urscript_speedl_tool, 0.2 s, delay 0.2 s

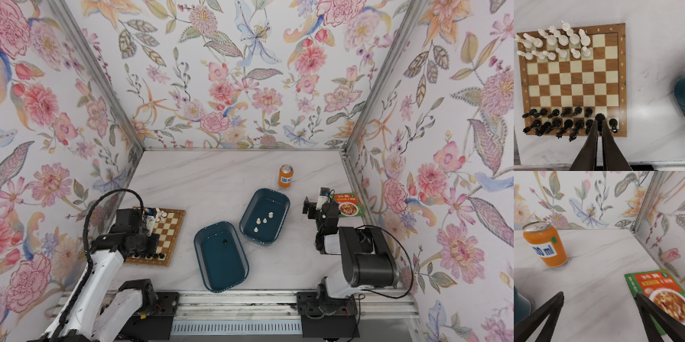R 267 793 490, 10 34 94, 100 -3 -9, 95. L -380 793 308, -2 92 39, 99 7 -11, 7. Camera 882, 1 77 63, 100 -1 0

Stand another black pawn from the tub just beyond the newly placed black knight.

speedl(in_tool([0.000, 0.000, 0.000, 0.00, 0.00, 0.00]), a=5) # right
rq_move(0) # right
speedl(in_tool([-0.016, 0.000, 0.020, -0.03, -0.16, -0.03]), a=5) # left
rq_move(245) # left
